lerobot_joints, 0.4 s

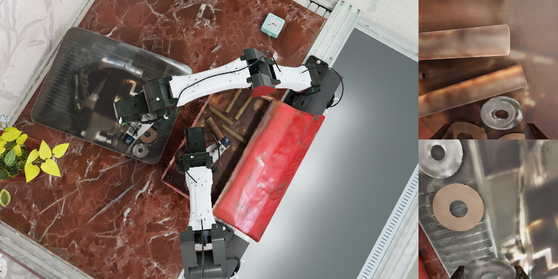R joints 46 132 130 -75 5 -39, 357 41 144, 23 11 -97, 97 -11 22, 42. L joints -54 94 53 -47 -1 55, 163 85 35, 3 -4 -100, -95 32 -4, 62. Camera 102 123 1292, 6 -10 -99, -86 -51 0
{"right_j1.pos": 45.8, "right_j2.pos": 131.6, "right_j3.pos": 130.0, "right_j4.pos": -75.0, "right_j5.pos": 5.1, "right_j6.pos": -39.1, "right_grip.pos": 45, "left_j1.pos": -53.5, "left_j2.pos": 93.5, "left_j3.pos": 53.3, "left_j4.pos": -46.9, "left_j5.pos": -0.7, "left_j6.pos": 55.2, "left_grip.pos": 66}

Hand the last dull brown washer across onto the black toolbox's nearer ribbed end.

{"right_j1.pos": 46.4, "right_j2.pos": 133.4, "right_j3.pos": 128.3, "right_j4.pos": -75.6, "right_j5.pos": 6.0, "right_j6.pos": -38.2, "right_grip.pos": 33, "left_j1.pos": -53.5, "left_j2.pos": 95.0, "left_j3.pos": 52.8, "left_j4.pos": -48.1, "left_j5.pos": -0.6, "left_j6.pos": 55.9, "left_grip.pos": 67}
